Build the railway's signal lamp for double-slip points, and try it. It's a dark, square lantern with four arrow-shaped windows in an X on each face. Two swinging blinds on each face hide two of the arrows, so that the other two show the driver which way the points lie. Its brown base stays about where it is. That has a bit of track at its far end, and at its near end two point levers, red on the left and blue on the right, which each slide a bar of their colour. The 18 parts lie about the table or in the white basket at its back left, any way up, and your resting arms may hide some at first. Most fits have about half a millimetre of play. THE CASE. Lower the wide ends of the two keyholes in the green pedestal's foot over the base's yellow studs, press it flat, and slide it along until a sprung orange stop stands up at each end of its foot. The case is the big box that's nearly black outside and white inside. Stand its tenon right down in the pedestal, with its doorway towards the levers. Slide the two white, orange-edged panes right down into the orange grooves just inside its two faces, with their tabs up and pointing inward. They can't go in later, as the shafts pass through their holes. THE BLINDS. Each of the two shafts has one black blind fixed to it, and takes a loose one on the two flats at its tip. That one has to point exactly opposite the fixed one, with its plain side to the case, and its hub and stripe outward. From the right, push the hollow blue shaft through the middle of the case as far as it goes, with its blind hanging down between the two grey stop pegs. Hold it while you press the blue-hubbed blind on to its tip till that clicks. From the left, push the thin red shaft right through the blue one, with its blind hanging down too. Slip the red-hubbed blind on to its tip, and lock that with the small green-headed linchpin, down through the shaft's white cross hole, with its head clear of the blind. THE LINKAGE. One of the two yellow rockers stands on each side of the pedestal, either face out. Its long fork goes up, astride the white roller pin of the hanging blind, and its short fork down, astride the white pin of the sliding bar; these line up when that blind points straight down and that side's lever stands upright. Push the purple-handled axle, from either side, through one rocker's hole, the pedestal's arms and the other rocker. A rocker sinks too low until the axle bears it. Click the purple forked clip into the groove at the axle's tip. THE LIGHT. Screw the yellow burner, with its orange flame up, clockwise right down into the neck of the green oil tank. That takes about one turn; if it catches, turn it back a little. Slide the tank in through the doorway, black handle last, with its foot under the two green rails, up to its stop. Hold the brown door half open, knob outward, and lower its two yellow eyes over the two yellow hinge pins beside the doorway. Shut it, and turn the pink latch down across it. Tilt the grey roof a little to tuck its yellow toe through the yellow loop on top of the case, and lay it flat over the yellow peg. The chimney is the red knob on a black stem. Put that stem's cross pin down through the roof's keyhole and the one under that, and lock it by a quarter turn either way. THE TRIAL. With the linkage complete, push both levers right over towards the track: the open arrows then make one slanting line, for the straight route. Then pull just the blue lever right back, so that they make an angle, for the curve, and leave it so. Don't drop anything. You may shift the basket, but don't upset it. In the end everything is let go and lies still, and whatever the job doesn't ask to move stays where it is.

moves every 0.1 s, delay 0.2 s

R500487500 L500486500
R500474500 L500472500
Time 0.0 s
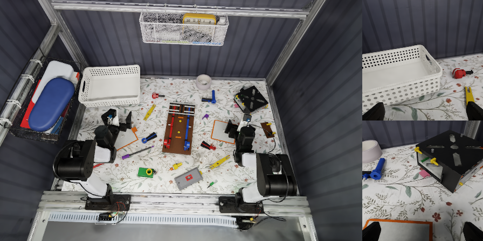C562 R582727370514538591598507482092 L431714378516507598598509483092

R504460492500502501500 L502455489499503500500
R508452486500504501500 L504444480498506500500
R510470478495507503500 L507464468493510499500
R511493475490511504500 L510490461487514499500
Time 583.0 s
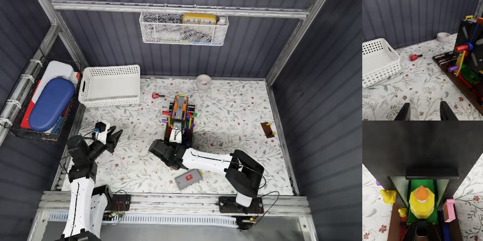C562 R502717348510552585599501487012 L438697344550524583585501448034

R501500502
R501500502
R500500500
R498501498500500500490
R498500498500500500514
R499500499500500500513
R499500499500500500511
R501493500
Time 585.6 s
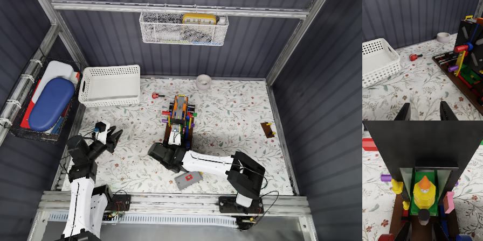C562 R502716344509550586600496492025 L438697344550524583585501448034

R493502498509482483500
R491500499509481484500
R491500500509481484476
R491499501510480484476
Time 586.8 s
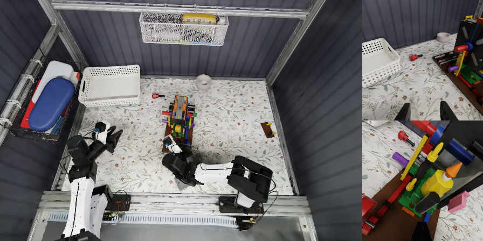C562 R503721342492534594583451525000 L438697344550524583585501448034

R494501499499497503500
R496501499499498502500
R498501499
hold
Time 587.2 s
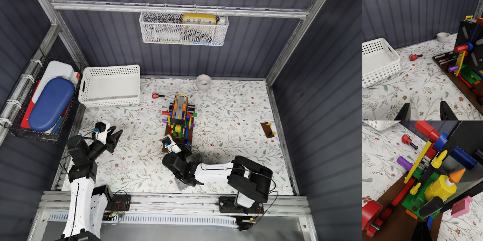C562 R501720342488534593584453528000 L438697344550524583585501448034

hold
hold
hold
R501501503
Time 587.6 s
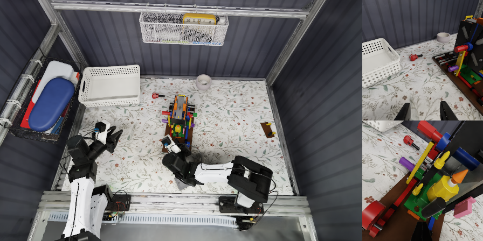C562 R501721342488535593584453529000 L438697344550524583585501448034

R501501506
R501501506
R501501508
R500501509
R500502508
R499502509
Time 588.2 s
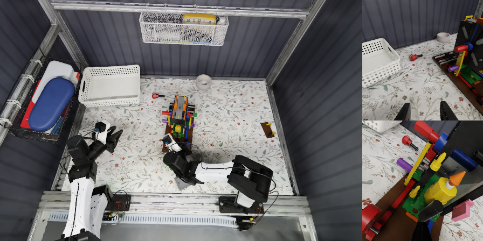C562 R502720344488534593584454528000 L438697344550524583585501448034

R498502509
R498503508
R498503509
R498504510
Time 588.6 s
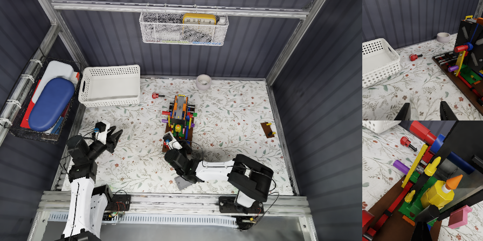C562 R503720346488534593584454528000 L438697344550524583585501448034

R498504510
R497504510
R497504511
R496504510
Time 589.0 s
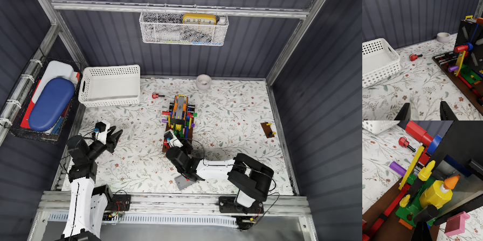C562 R503720348488534593584454528000 L438697344550524583585501448034

R496504511
R495503511
R494501511
R494500512
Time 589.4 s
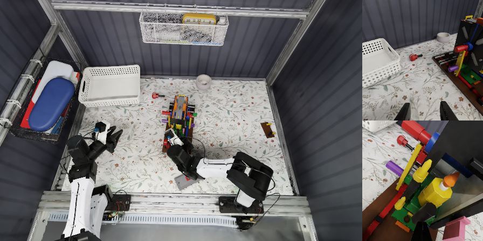C562 R504721350488535593584453528000 L438697344550524583585501448034

R494500513
R494501512
R495501510
R495500508
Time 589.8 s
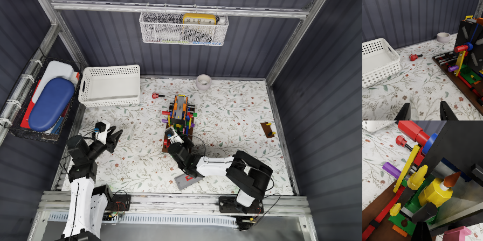C562 R504720352488535593584453528000 L438697344550524583585501448034

R496499508501501500500
R497498508
R496498507
R496499507
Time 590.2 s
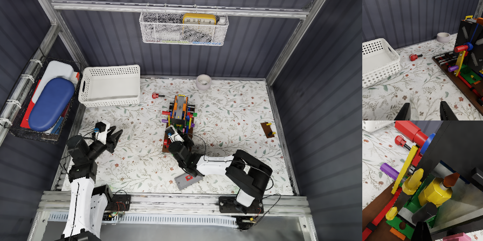C562 R505720353488535593584453528000 L438697344550524583585501448034

R495499506
R495499506
R495499506
R496499505
R500500500
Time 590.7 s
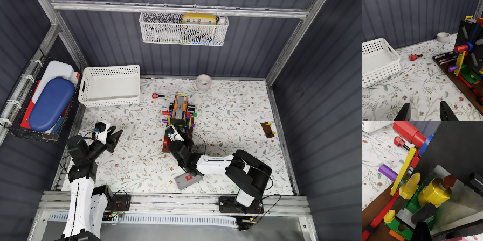C562 R504720354488535593584453528000 L438697344550524583585501448034

hold
R500500499
R501499498
hold
R505499487
R509499476499501500500
R526499480498505501514
R540496488496509502512
R550497498495512502509
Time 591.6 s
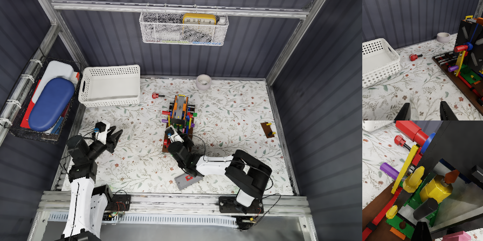C562 R505720350488535593584453529002 L438697344550524583585501448034

R555500504494514502511
R564501509495517501511
R578500514496523499508
R577499516499526496500
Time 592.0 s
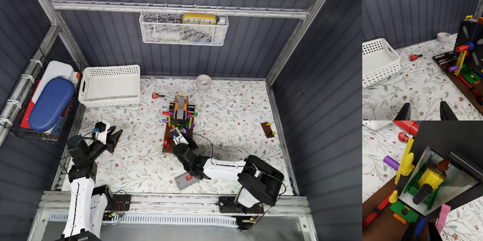C562 R508720347480542589585463537021 L438697344550524583585501448034

R571499516502527494500
R563499514504526493500
R570499514503527494513
R582499516502530495513
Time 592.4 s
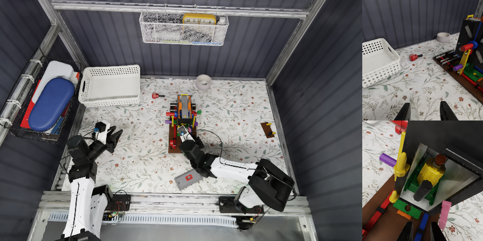C562 R515720348482547587587467536021 L438697344550524583585501448034

R572494515503527497507
R550498502500516500500
R529506494498508499500
R538511494496509500500
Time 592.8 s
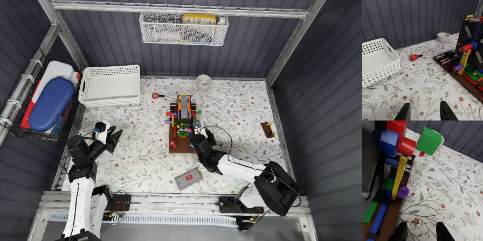C562 R535718355506544590593464511034 L438697344550524583585501448034

R543512495495510502500
R550513496494512503500
R536512495494508503500
R533514494494507504500
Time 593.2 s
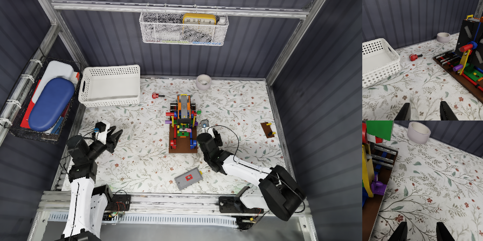C562 R549719356517546587594466499034 L438697344550524583585501448034

R535517493494507505500
R542519492493508506500
R532515492494506505500
R529515492495505505500
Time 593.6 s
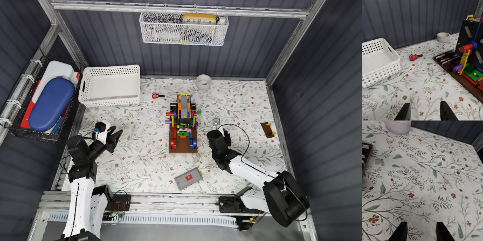C562 R562722356524550583595471490034 L438697344550524583585501448034

R531517492495506506500
R539519493495508507500
R529514494496506506500
R526512495497505506500
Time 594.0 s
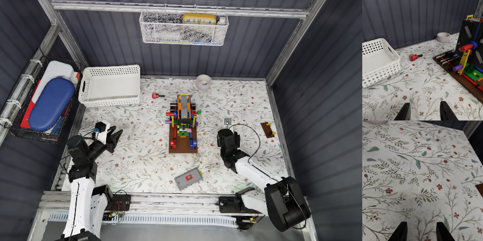C562 R572725355529554579595474483034 L438697344550524583585501448034

R528511495498505507500
R537513495498507508500
R527511494499505506500
R523510495499504506500
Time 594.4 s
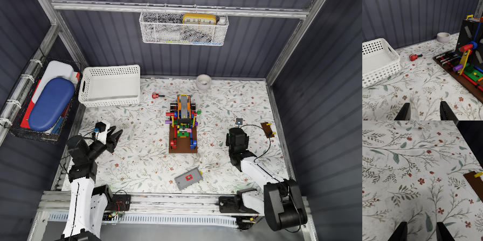C562 R587728355535558574594480471034 L438697344550524583585501448034

R525510496499504507500
R535512496498507508500
R526512496498505506500
R522510497499503506500
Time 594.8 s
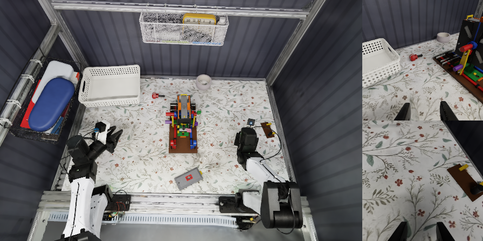C562 R598730353539560570591486461034 L438697344550524583585501448034

R525506498500504507500
R535505498501506507500
R525503500501505506500
R521500503502503506500
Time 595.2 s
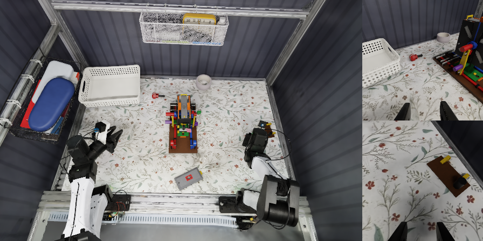C562 R608732351541563566588491454034 L438697344550524583585501448034

R519498504502503506500
R522499504502503505500
R521500502502504505500
R512501502501501504500
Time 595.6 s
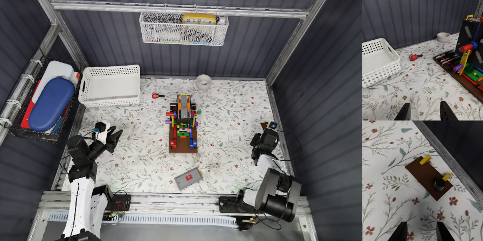C562 R618732351543564563584496446034 L438697344550524583585501448034

R507502504501500503500
R505503506
R504505507
R504504507
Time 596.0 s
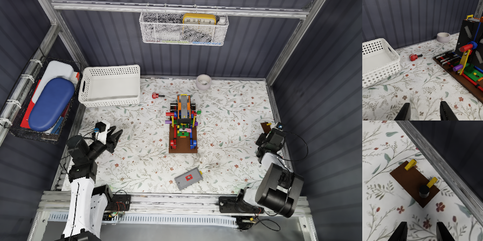C562 R622733351543565563583498444034 L438697344550524583585501448034

R504502507
R505501508502499501500
R505501507
R502500505
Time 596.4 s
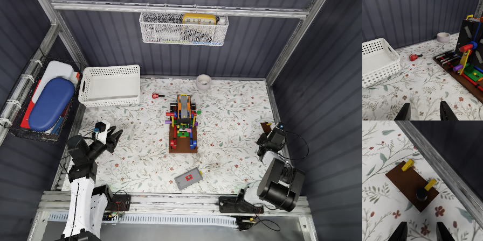C562 R624735353543565562583499444034 L438697344550524583585501448034

R500499504
R498498503
R498499502
R498500502
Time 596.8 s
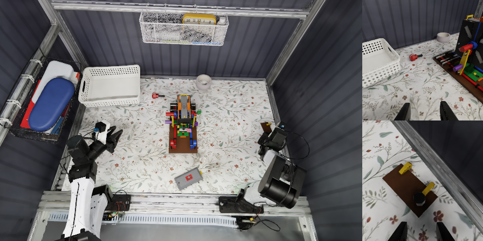C562 R625735353543565563583499444034 L438697344550524583585501448034

R498500502
R498500501
hold
hold
hold
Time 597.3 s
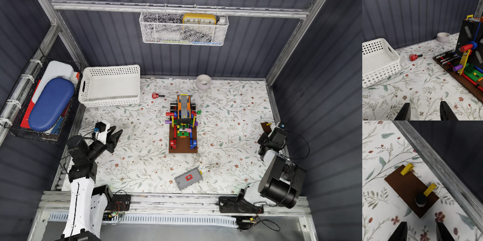C562 R625735354542565564583500445034 L438697344550524583585501448034

hold
R504506507
R507511513
R507511514
R507509512
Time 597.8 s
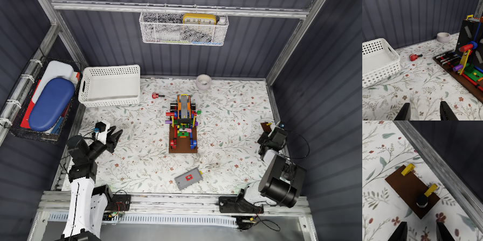C562 R626738356541566563584500445034 L438697344550524583585501448034

R507504512
R507505512
R505504508
R505503505
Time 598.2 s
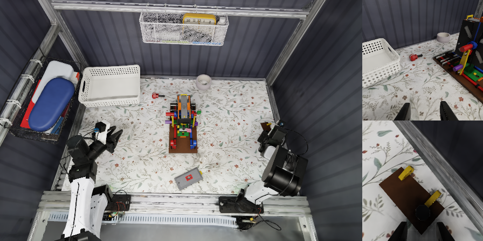C562 R627740359541565563584500445034 L438697344550524583585501448034

R505503505
R505504506
R504506506
R504506506
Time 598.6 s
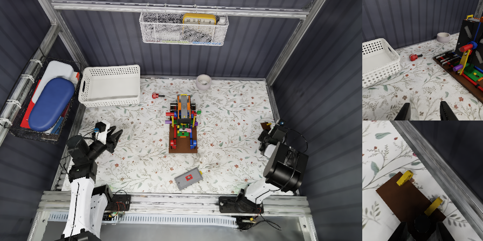C562 R629742361542565564584500445034 L438697344550524583585501448034

R503504504
R502503502
hold
hold
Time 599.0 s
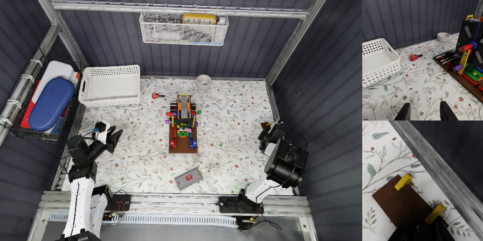C562 R630743362542565564584500445034 L438697344550524583585501448034

hold
R500502499
R500502499
hold
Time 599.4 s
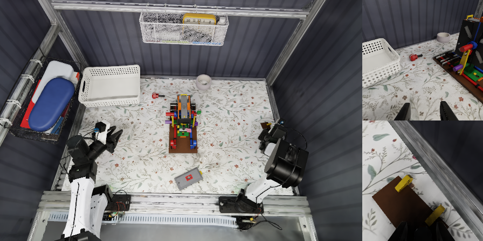C562 R630743362542565564584500445034 L438697344550524583585501448034

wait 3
R500500499500500500481
R500500499500500500481
R500500499500500500489
hold
hold
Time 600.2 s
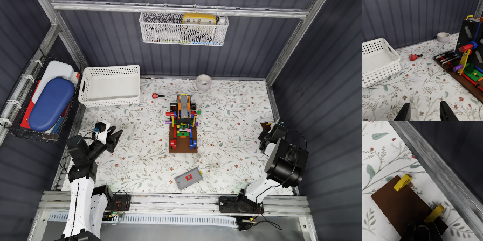C562 R630743362542565564584500445016 L438697344550524583585501448034

hold
R500500500499500500485
R500500500499500500485
R500501500499500500486
R500500500500500500486
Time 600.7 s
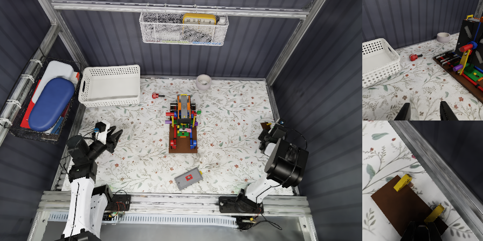C562 R630743362542565564584500445015 L438697344550524583585501448034

R500500500500500500486
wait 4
R498491500 L515504499501503503488
R497482499 L529508499501505506488
R495473499 L540511499501506508493
R491468497500497497490 L539514502501504510488
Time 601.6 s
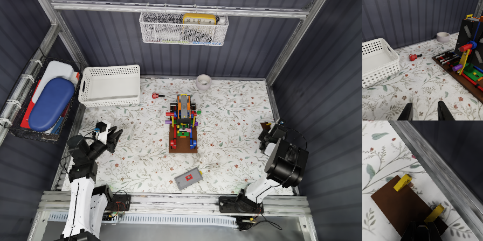C562 R630742362541566563584500445015 L445699343555526579582503442022

R487467497499495494490 L534513504502501511489
R482472494498493492490 L531512506503500511494
R481479493496491489490 L530513507503499511489
R483485490495490487490 L530514508503499511489
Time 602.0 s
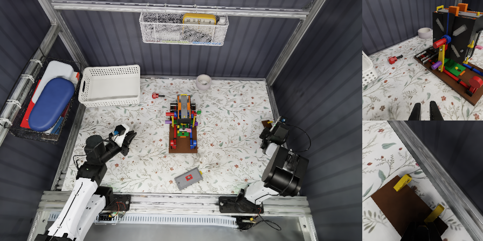C562 R626732362541563566586496450015 L460702341561530573574511434007

R485490487493490486490 L531512508504499511500
R484492487493489486490 L531509508506500511500
R485489488494489485490 L533505509507500510500
R485489489495489485490 L533500510508501509500
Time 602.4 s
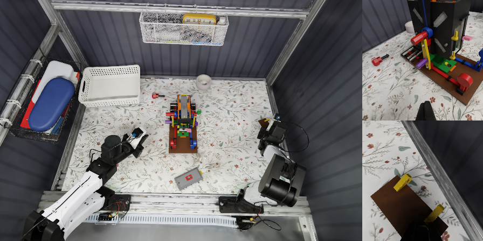C562 R622729360541561568590485459015 L472709340562539569568517429000

R485489489495489485490 L536494512509501508500
R484489490494489485490 L538492512509502508500
R484489489494489485490 L539493511509502507500
R484490489494488485490 L539495511508503507500
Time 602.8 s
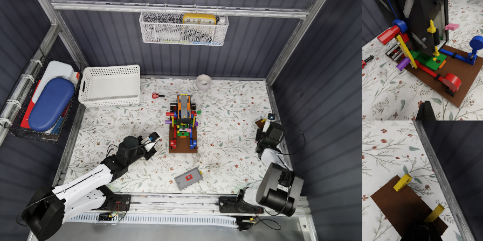C562 R617725359541558570591471471015 L484714339561545565561526425000

R485491488494489484490 L539497510507503508500
R485492488494489485490 L540498510507504508500
R483492488494488484490 L542499509507504508500
R483491487494487483490 L542501509506504508500
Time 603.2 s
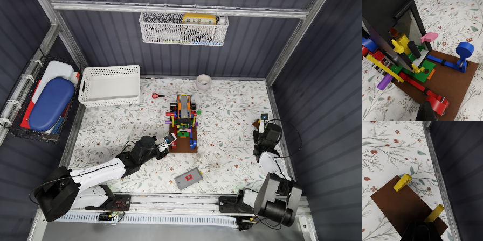C562 R612721357540556573589457484015 L498717339562549562552534422000

R485493488494489485490 L534501509505503507500
R484492488494488484490 L526499514505501504500
R481491487493486482490 L519500519504499502500
R478491485492484480490 L513500516503499501500
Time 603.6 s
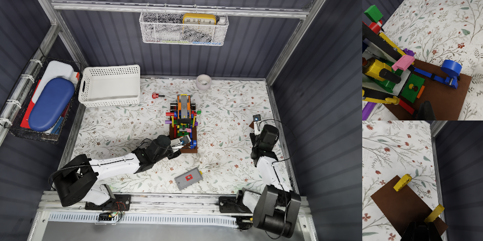C562 R608716355538553576583444498015 L510719340561551560544540420000

R477490485492484479490 L508497511
R478491484491484478490 L504494507503499499500
R479493484491484478490 L504493506503499499500
R480493483490484478490 L503493506503499499500
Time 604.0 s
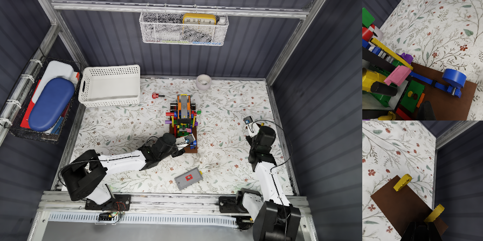C562 R600711353534550580569429514015 L512721343560552560543542420000

R480493484491484478490 L503493506503499499500
R480492484491484477490 L502495505
R480488486492484477490 L502498503
R481485486492484477490
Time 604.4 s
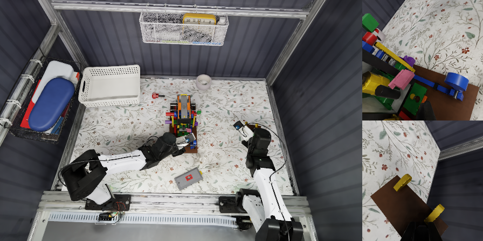C562 R592708349529550582549419532015 L513719344561550561544543421000

R481482488493484477490
R481481488494484477490
R481482487494484477490
R482482487494484478490
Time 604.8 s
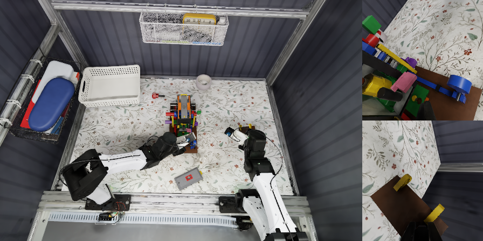C562 R584704346524550583524414545015 L513719344560550562544543422000

R483482487494484478490
R483482487494485478490
R483483486494484477490
R491488489496490483490
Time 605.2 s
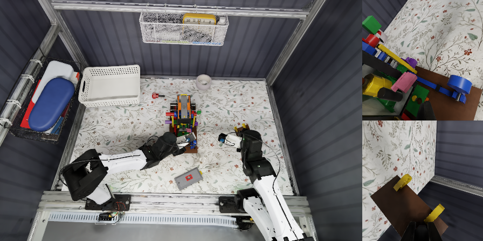C562 R576698344517551584493416553015 L513719344560550562545543422000

R494489489496491484490
R494489490497492485490
R491487491497491486490
R495489493498495490490
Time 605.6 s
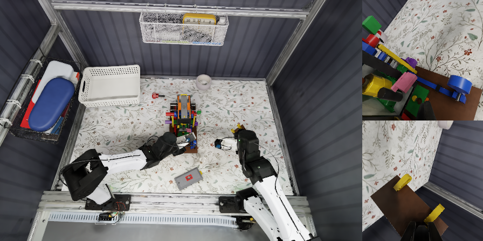C562 R571695341514553584474421555015 L513719344560550562545543422000

R498492494498496491490
R498493494499497491490
R496492494499496491490
R496491495499496491490
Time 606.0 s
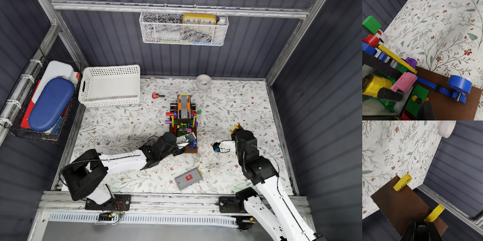C562 R569693340512554583464424554015 L513719344560550562545543422000

R497491495499496492490
R497491495499496492490
R499493496499498494490
R501495497500499496490
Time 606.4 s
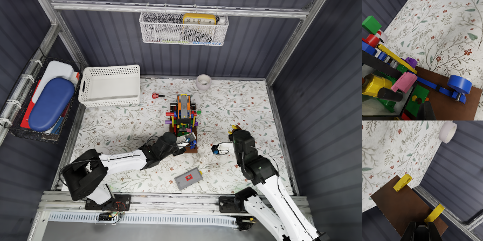C562 R567692339511554583457427553015 L513719344560550562545543422000

R503496498
R503496498
R503496498
R503496498
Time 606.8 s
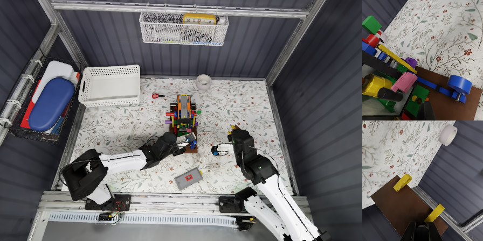C562 R566691339511555583454429553015 L513719344560550562545543422000

R503496498
R502497499
R501498500
hold
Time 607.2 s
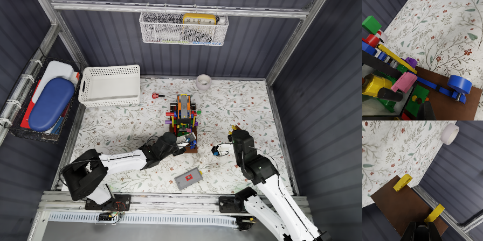C562 R567691338513555582453430554015 L513719344560550562545543422000

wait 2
L500500503
L500499506
L500500505
L499500507
L498502508
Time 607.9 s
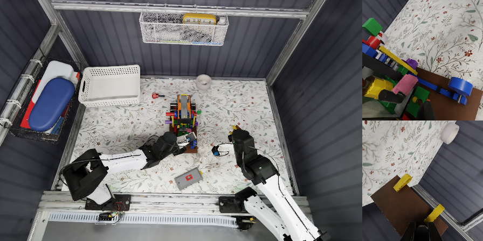C562 R567691338513555583453430554015 L514718345561549562545544422000

L498502507
L499502507
L500502506
L500502506
